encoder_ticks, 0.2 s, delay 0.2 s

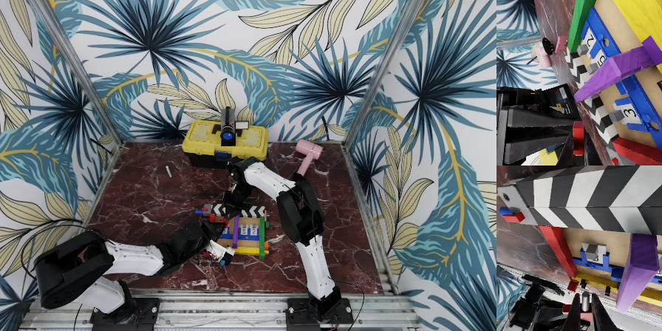R joints 34 126 102 -69 -33 41, 290 0 82, -36 43 -83, -22 -90 -37, 9. L joints -53 88 23 39 -11 95, 251 15 88, 67 -60 -44, -21 41 -89, 9. Camera -109 -63 898, 62 -1 -79, 0 -100 2
2430,3478,3208,1258,1674,2514,9,1440,3046,2304,2497,1922,3127,9

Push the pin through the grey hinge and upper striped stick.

2420,3474,3237,1220,1678,2500,23,1440,3046,2304,2497,1927,3121,0
